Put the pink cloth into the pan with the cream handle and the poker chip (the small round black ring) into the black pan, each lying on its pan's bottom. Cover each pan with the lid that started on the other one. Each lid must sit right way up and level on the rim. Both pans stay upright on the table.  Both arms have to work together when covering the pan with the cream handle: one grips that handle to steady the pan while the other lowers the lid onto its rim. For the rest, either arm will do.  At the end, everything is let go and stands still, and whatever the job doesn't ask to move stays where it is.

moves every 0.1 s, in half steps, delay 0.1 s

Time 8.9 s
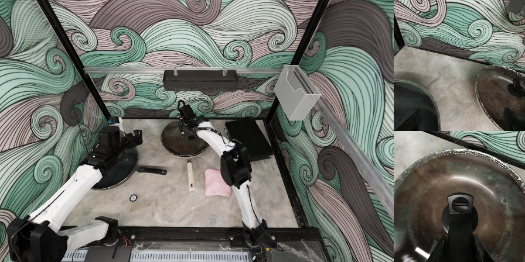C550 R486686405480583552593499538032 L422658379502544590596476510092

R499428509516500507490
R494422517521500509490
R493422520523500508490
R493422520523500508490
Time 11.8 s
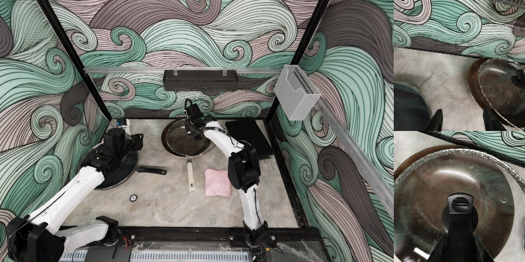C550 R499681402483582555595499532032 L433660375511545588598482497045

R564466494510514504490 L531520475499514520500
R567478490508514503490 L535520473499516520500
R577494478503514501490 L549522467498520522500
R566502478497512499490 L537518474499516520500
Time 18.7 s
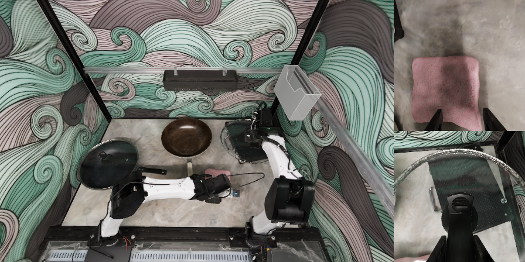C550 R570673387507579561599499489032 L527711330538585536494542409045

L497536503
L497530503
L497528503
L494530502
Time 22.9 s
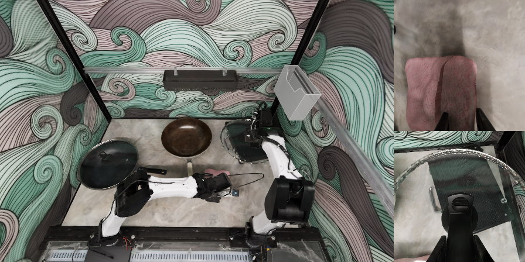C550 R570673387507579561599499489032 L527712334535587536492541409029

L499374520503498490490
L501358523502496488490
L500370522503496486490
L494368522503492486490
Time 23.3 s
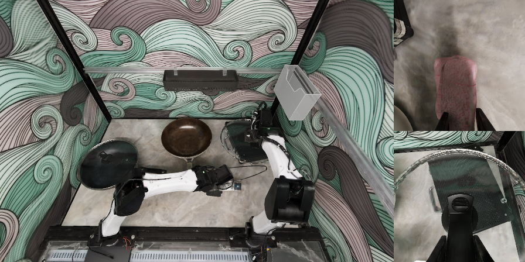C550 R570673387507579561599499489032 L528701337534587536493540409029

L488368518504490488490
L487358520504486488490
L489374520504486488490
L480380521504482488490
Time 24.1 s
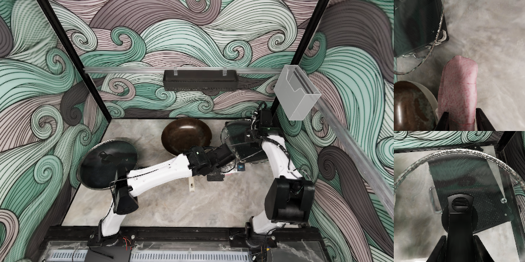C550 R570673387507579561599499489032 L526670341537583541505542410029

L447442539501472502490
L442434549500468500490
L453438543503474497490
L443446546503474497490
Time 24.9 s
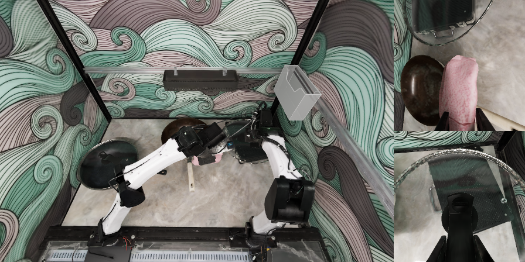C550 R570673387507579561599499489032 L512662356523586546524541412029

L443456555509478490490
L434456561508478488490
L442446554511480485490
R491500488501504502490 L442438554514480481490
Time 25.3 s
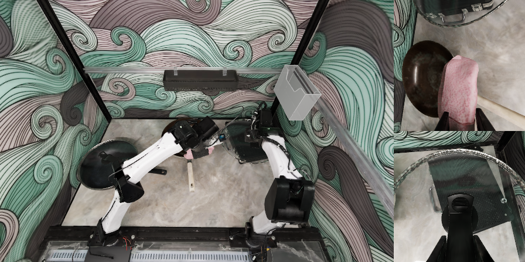C550 R570673387507579561599499489032 L503665365516587546531540414028

R483502474501506502490 L446434554516482481490
R479502463500510500490 L439434563516480481490
R478492461501508502490 L449438555515482483490
R473480448505514502490 L446444554513482484490
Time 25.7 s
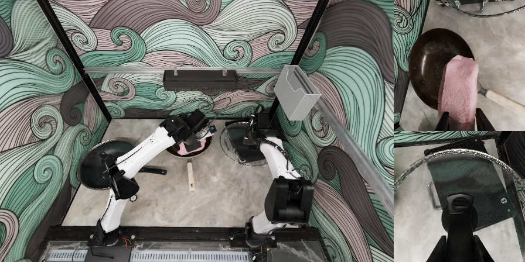C550 R567678384509580559599499487032 L494664374513586549540541418028

R469474435507518501490 L447448551514484486490
R465480419504524500490 L442450560514482486490
R473486433503520501490 L449450551514484486490
R477494432500524500490 L450454552514484486490
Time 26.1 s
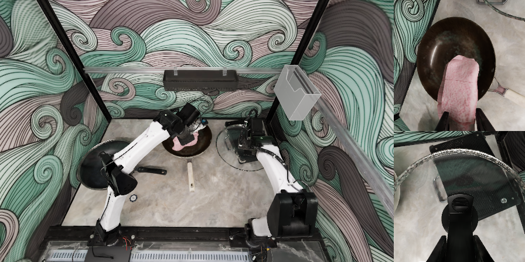C550 R560675376510578561598500483032 L485664382509585551548541423028

R482502423497528499490 L451458554514484486490
R479506409497532497490 L445464561513482488490
R488504421495528498490 L452466552513486488490
R491502419496530495490 L453474555511486489490
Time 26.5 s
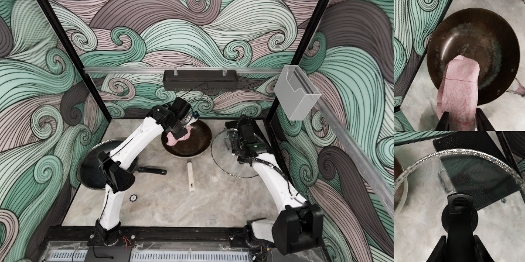C550 R553676367513578561597503476032 L476663390506584553556541428028

R495504418495534493490 L457480560511486489490
R495508407496538491490 L450488568512482491490
R503508417494532491490 L459486559512486491490
R509510415494534490490 L466490561513486490490
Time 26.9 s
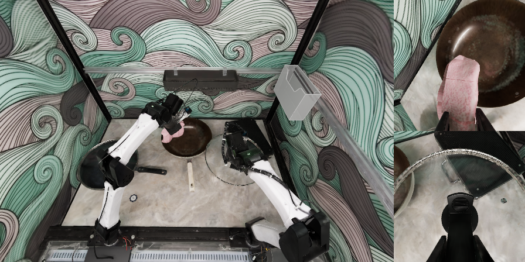C550 R544676358514579560595506469032 L468666398502585553562541433028

R514512410492538486490 L473494567513488490490
R514512402493542481490 L471506578513486490490
R522510416493536481490 L477500565514490492490
R533512422494536479490 L492508559512494493490
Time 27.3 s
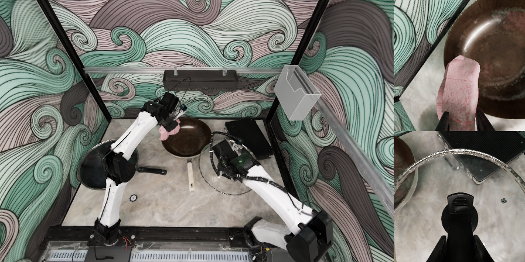C550 R536678347515581557592509462032 L462672407499585553567540437028

R540512428497538475490 L510512556514498492490
R540516423499538470490 L518528566514498492490
R543514435495530467490 L513522555512498493490
R555530450495526465490 L520526546510498494478
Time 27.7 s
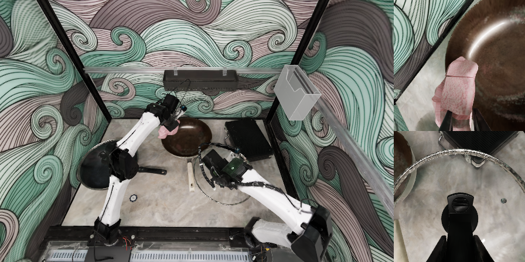C550 R531680339517582554587514453032 L464681414499584554567541438008

R569542462496524463490 L530522537512498493492
R572550465497520460490 L540518536516498491492
R570556470498514458490 L556520516514498492492
R564554477499510460490 L569522496512496493492
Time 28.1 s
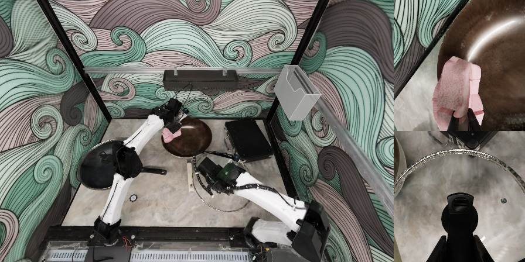C550 R532687335520584551583513446032 L467689417499584554567541438008

R562550484501508461490 L576518485512496493492
R563552485501508461490 L575520478512496491492
R562556484501506459490 L567522479509492490492
R564550483501506459490 L550512486509492490492
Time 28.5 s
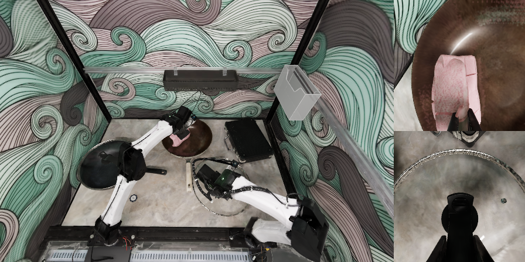C550 R531697335520584550582513445032 L479698411500585553566540436008

R566546482501504459490 L547508488510490487492
R567540484501506459490 L542518487508492488492
R568536486503504458490 L540520486506492489492
R564534483500506461490 L536510492507492486492
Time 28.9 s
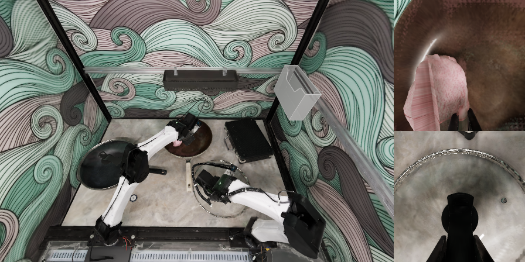C550 R532704335523582553583512445032 L485704406501586552567537436008

R562532477495506465490 L530502499507492486492
R557530475492506469490 L522504502507494486492
R554530474491506471490 L521500504506494487492
R553530472491508471490 L520498503506496487492
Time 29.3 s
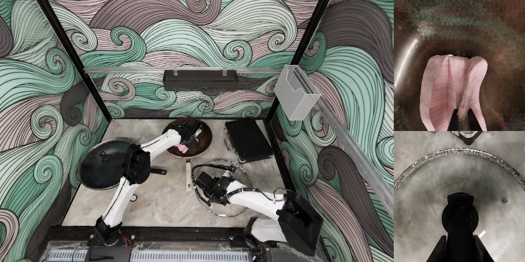C550 R533705336525580555584510447032 L487709404502586551569536437008

R551534471490508474490 L522484506508496488492
R551538471490510476490 L519484505507498491492
R550542469489510478490 L517480504507498491492
R548542470489510478490 L513480506505498491492
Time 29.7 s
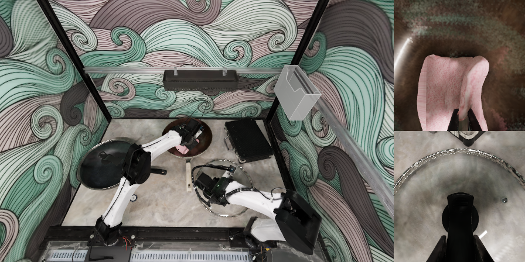C550 R534707336527578556585508447032 L489710404504585552570535438008

R546538469488510481490 L513480506505498491492
R544534469489512483490 L513480506506498493492
R543530468488512486490 L511480506506498493492
R543530468488512486490 L509480505506498493492
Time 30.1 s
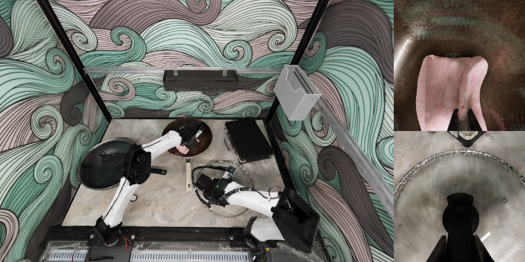C550 R534708336529578556585506448032 L489709404505585552571534438008

R543530468488512486490 L506482504505498496492
R541530468488512486490 L503484503
R539526467488512487490 L501486502
R533520470489510489490 L501486502
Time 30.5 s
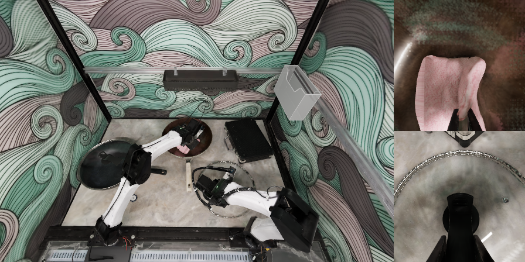C550 R536709336532576556584505446032 L490709405505585553572534439008

R529520471488508492490 L499486503
R527520472486506491490 L499486503
R526518472486506491490 L499486503
R524516473486504491490 L499486503
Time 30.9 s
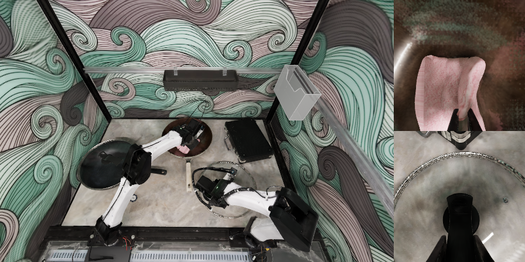C550 R537709336533575557583506444032 L490709405505585553572534439008

R522516474486502491490 L499486503
R520516475486500491490 L499486503
R519516477486498491490 L499488503
R519516477486498491490 L499492503
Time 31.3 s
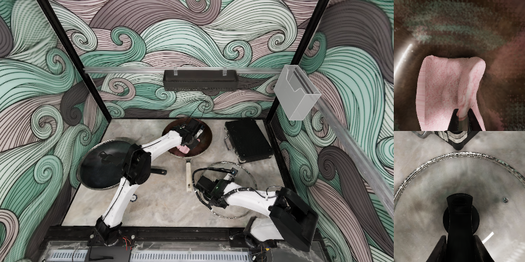C550 R537709336534575556582506443032 L490708405506584554572534439008

R519516477486498491490 L498496501
R519516477486498491490
R519516477484498491490
R519516477486498491490
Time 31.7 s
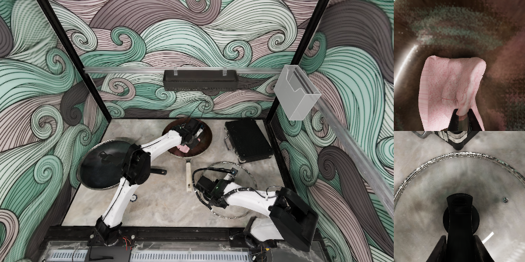C550 R537709336534575556582506443032 L490707405506584554572534440008

R516516476486498491490
R516516476484498491490
R519516477484498491490
R508508488491500495529 L500502500498502501540
R497500499500500500529 L500502500498502501540
R499500498499498498525 L500502500500502500535
R509498496496494489500 L500504500500500500508
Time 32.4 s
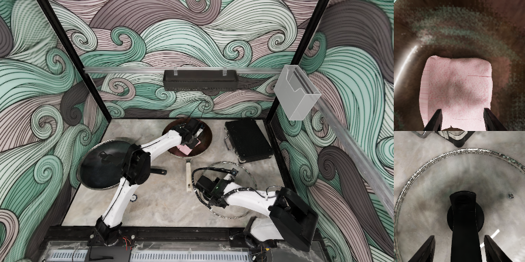C550 R536709336531576557579512440059 L490707405506584554572534440051

R509472490494490485500 L496476489
R507444486494490485500 L494446479
R480414487487476484500 L461418462503482497500
R460392490480464482500 L432404450506466493500
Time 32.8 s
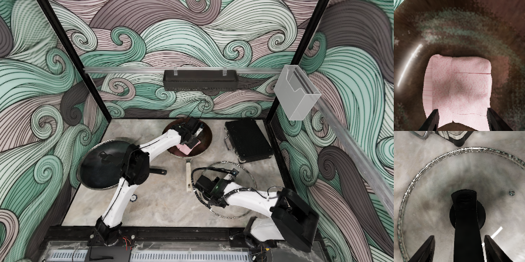C550 R533705336528578556578516439059 L489701403506584555573534441054

R441406493473450476500 L403422442507450491500
R431426495468440474500 L388452446506440489500
R436456491462432466500 L382482453504434490500
R435468489460428464500 L380496458504430490500
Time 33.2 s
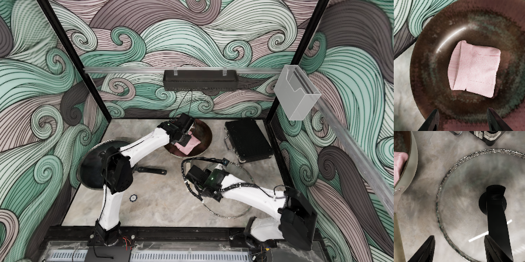C550 R517692338513583555587517453059 L475686393498580559586532461054

R430464492461426468500 L375494462506428489500
R425460491463424472500 L371486459508426488500
R425460491465422473500 L371478457508428488500
R428462488466422475500 L372478454508428488500
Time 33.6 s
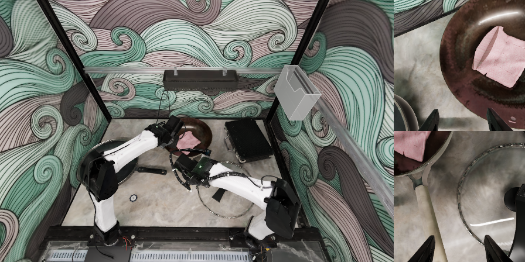C550 R500686341501590544596511476059 L458681387484579560596526492054

R445470486470428473500 L370484451507428491500
R459476484474436474500 L369488447505428491500
R493488481481450473500 L370494444503428492500
R515494479488462475500 L369496443503430492500
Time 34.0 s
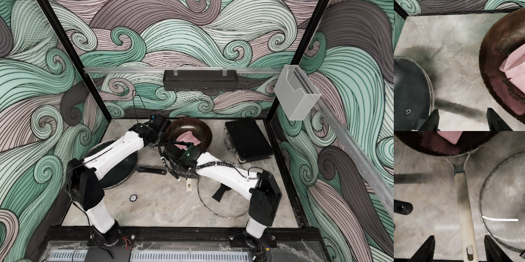C550 R487682342492594533599510497059 L439674381471577557595517526054

R529496480492470475500 L370502440503430492500
R531496485495476476500 L370508440501430493500
R528494489498478479500 L372514439501430493500
R527492491498478479500 L372520439501432493500
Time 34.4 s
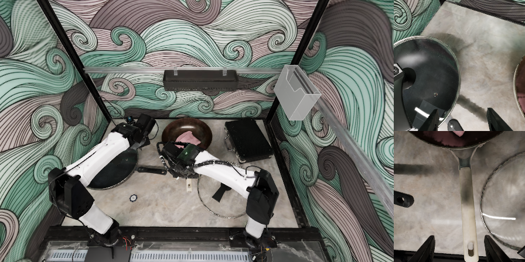C550 R488683340493595530600507501059 L420671374459577548582508557054

R523492493499480481500 L373528437501432493500
R520494496500484485500 L375530436501434493500
R516500498501488487500 L394530446500442494500
R513504499500492489500 L412528451499452496500
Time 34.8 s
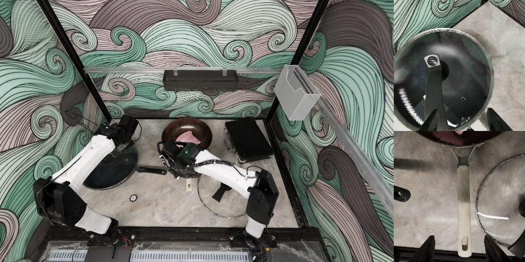C550 R490681339496596529600502507059 L400672365450578536558500581054

R507502501501494493500 L449526469497470497500
R503502501 L474526478494484500500
L490524485492492501500
L492524486490494502500
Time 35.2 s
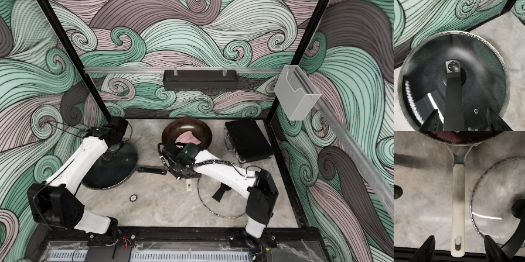C550 R491682339499596529599498510059 L395672363447579532549497587054

L493522488490494502500
L493522488490496502500
L494520490490496502500
L494518491493498503500
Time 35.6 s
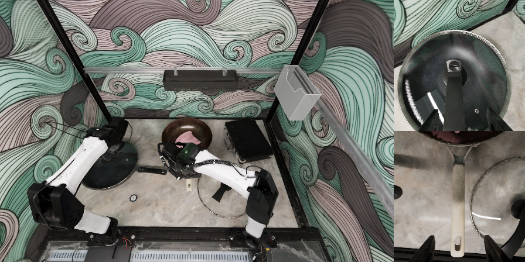C550 R491682339499596529599498510059 L395673362447579531548498588054

L496512495494498502500
L497510499
L499504503
L499500503
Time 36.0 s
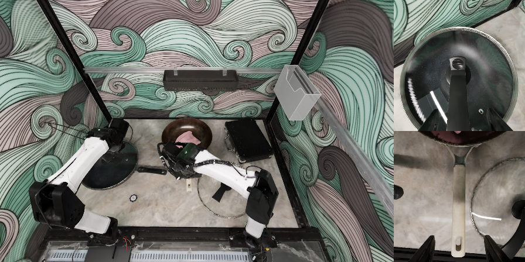C550 R491682339498596530599498510059 L394675362447580528547500588054

hold
L498496501
hold
hold
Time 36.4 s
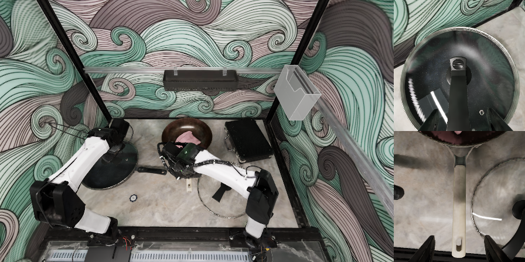C550 R491682339498595530599499510059 L394675362446579528547501588054

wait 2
R500518500 L489510504
R501538502 L479524506501500497500
R500556504498502501500 L471542509
R496558506 L475546512503504497500
R491544510502502506500 L485538517504508494500
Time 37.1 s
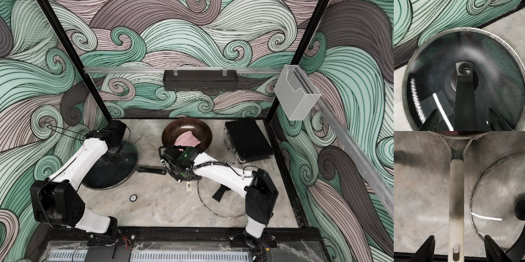C550 R492690338501596528599497510059 L389680361444579524544503590054

R489538511502502506500 L495530519506508493500
R489532511502502506500 L499522520508508493500
R493530509 L502522516506508493500
R494526507 L505518513504508494500
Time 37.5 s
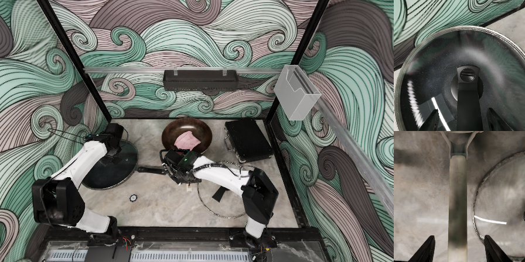C550 R491695339499596529600498509059 L386685362445580525545502589054

R496524506 L507514512504506494500
R496522506 L507516512504506494500
R500526504 L506520510502506495500
R500526504 L506522509502506495500
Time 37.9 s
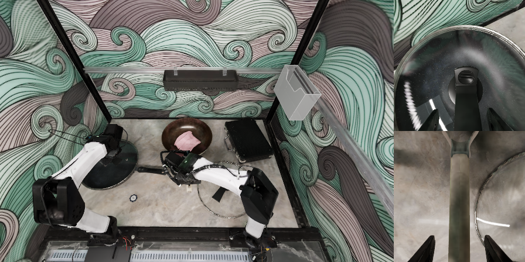C550 R491698339498595530600499509059 L386687363445579527545501589054

R500526504 L506522509502506495500
R500522504 L506518509502504495500
R500516504 L507514508502504495500
R501510504 L507510508502504495500
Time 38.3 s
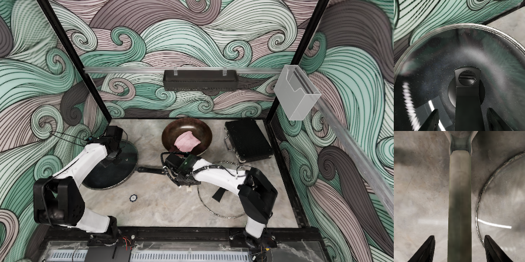C550 R491700339498595530600499509059 L385688363445579527546501589054

R501508504 L509510507500504496500
R501510502 L509510505500504494500
R503510501 L509510505500504494500
R503508501 L508510503500504496500
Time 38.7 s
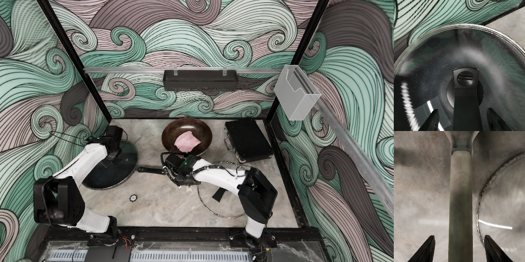C550 R490700340498595530600499509059 L386688363446579528546500589054

R502506499 L505508502
L503504501
hold
hold
